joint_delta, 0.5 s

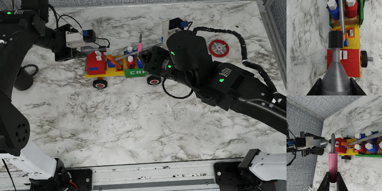R joints 48 80 69 -17 3 57, 304 17 277, 62 62 -48, 12 -68 -72, 12. L joints -1 103 92 -61 29 86, 399 212 182, 26 -49 -83, -96 -4 -28, 42. Camera -24 27 790, 38 -1 -93, -5 -100 -1

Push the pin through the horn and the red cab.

R549602516598463605488 L500500500500500500458
